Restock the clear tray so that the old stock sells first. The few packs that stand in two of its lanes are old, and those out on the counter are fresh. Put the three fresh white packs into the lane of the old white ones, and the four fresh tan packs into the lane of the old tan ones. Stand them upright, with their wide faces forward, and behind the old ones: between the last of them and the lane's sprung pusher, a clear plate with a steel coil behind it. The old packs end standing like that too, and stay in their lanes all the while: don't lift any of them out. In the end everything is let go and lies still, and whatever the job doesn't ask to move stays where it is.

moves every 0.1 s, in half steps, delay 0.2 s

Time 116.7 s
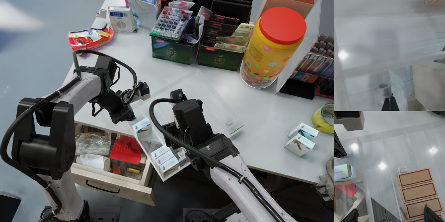C566 R509686321478579558594500535072 L471712335544590492542472414000

R588492489500532500500 L461562492493506527500
R588494489500532500500 L461562492493506527500
R587490492500532500500 L461562492493506527500
R585488492500532500500 L461562492493506527500
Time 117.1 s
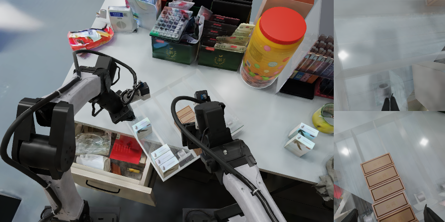C566 R525686320490579560599501515072 L471712335544590492542472414000

R581488493500530500500 L461562492493506527500
R578482498502528499500 L461562492493506527500
R580476504504528499500 L461562492493506527500
R579470508504526499500 L461562492493506527500
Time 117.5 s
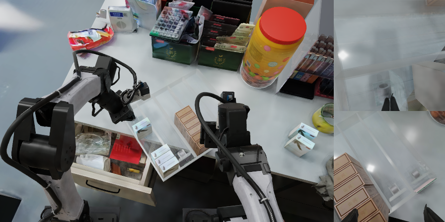C566 R538685319501580560600501497072 L471712335544590492542472414000

R579468508506524498500 L461562492493506527500
R581468510506524498500 L461562492493506527500
R579472508506524498500 L461562492493506527500
R579474508506524498500 L461562492493506527500
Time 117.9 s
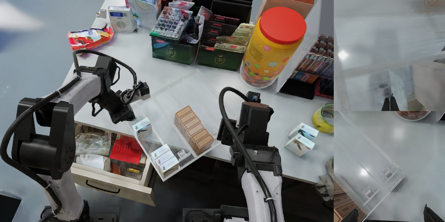C566 R552685318513580558598500478072 L471712335544590492542472414000

R583476507506524498500 L461562492493506527500
R580476506505524497500 L461562492493506527500
R582476503503524497500 L461562492493506527500
R583476503503526497500 L461562492493506527500
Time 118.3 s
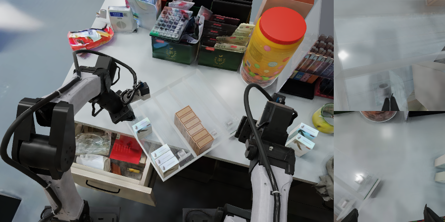C566 R566685317524581553592499461072 L471712335544590492542472414000

R580476504505526495500 L461562492493506527500
R582478505505522495500 L461562492493506527500
R588480504505520495500 L461562492493506527500
R594482502503518497500 L461562492493506527500
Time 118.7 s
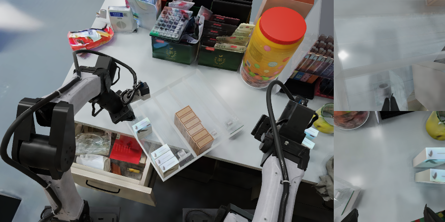C566 R579686316532582548585499447072 L471712335544590492542472414000

R591488501503508497500 L461562492493506527500
R583490503 L461562492493506527500
R569492505503492497500 L461562492493506527500
R556490508503490497500 L461562492493506527500
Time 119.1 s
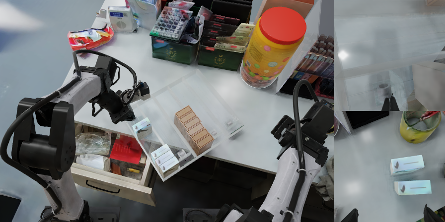C566 R594687314538582543577498436072 L471712335544590492542472414000

R538494511503488497500 L461562492493506527500
R525498510503488497500 L461562492493506527500
R517502508502490499500 L461562492493506527500
R512504507502492499500 L461562492492506525500
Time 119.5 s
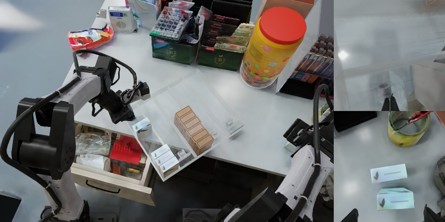C566 R602690313537583542577498436072 L471712335544590492542472414000

R510506506500494500500 L461562492493506527500
R509508504501494502500 L461562492493506527500
R508512500501494502500 L461562492493506527500
R508512500501494502500 L461562492493506527500
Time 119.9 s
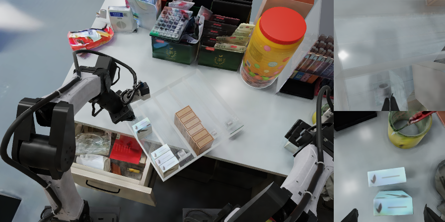C566 R603692313536583542578497438072 L471712335544590492542472414000

R504510499501494502500 L461562492493506527500
R502510499 L461562492493506527500
R500506500 L461562492493506527500
L461562492493506527500
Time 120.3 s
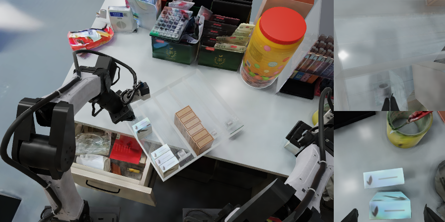C566 R604693313535584542579497439072 L471712335544590492542472414000

L461562492493506527500
L461562492492506525500
L461562492493506527500
L461562492493506527500
L461562492493506527500
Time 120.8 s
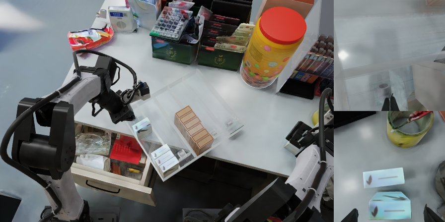C566 R604694313535584542579498439072 L471712335544590492542472414000

L461562492493506527500
L461562492493506527500
L461562492493506527500
R500512500499502502500 L461562492493506527500
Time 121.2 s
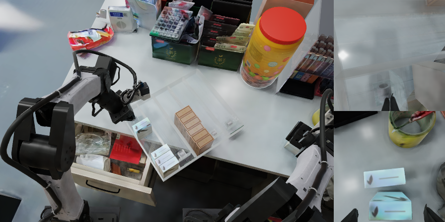C566 R604694313534584543580498440072 L471712335544590492542472414000

R499524498 L461562492493506527500
R497522497 L461562492492506525500
R497522497497502505500 L461562492493506527500
R499516498 L461562492493506527500
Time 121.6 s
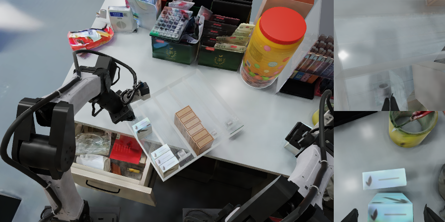C566 R604696313533584543580499440072 L471712335544590492542472414000

R500518500497502503500 L461562492493506527500
R499512498 L461562492493506527500
R500512500 L461562492493506527500
R500512500499502502500 L461562492493506527500
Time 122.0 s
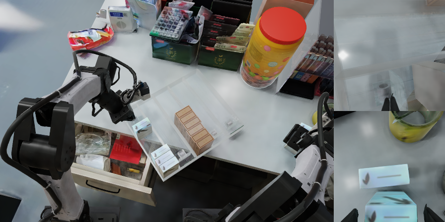C566 R604699312532585541580499440072 L471712335544590492542472414000

R498518499 L461562492492506525500
R498516499 L461562492492506525500
R499510498 L461562492493506527500
R499504498 L461562492493506527500
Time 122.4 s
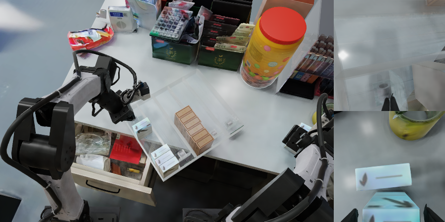C566 R604701312531586541580499440072 L471712335544590492542472414000

L461562492493506527500
L461562492493506527500
L461562492492506525500
L461562492492506525500
L461562492493506527500
L461562492493506527500
R500498500498502501469 L461562492492506525500
R500498500498502501469 L461562492492506525500
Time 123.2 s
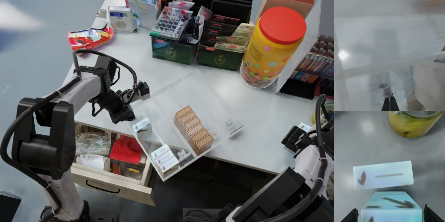C566 R604702312531586541580499440072 L471712335544590492542472414000

R500498500498502501485 L461562492493506527500
R500498500498502501488 L461562492493506527500
R500498500498502501488 L461562492493506527500
R500498500498502501488 L461562492492506525500
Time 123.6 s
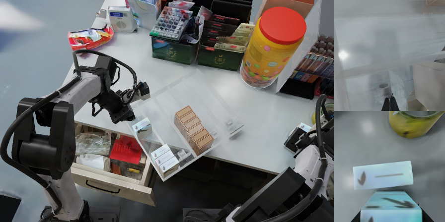C566 R604702312531586541580500440055 L471712335544590492542472414000

R513454503505504495490 L461562492492506525500
R524408506509504487490 L461562492493506527500
R507368504511506485490 L461562492493506527500
R493336506512506482490 L461562492492506525500
R459344509512496484490 L461562492492506525500
R436362515513488486490 L461562492493506527500
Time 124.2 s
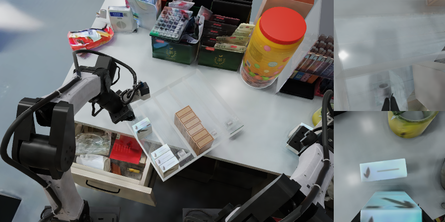C566 R602694310530587539579500439055 L471712335544590492542472414000

R425394513512478489490 L461562492493506527500
R429414512512474489490 L461562492492506525500
R430426510510470491490 L461562492492506525500
R424434511510468491490 L461562492493506527500
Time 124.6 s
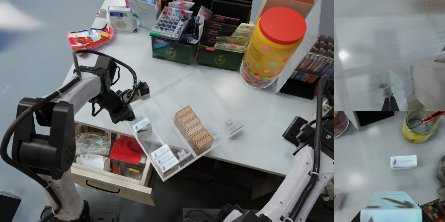C566 R590676311529585545584500446055 L471712335544590492542472414000

R419436515512464491490 L461562492493506527500
R415438514513464493490 L461562492492506525500
R441448511511474493490 L461562492492506525500
R441452511511474493490 L461562492493506527500
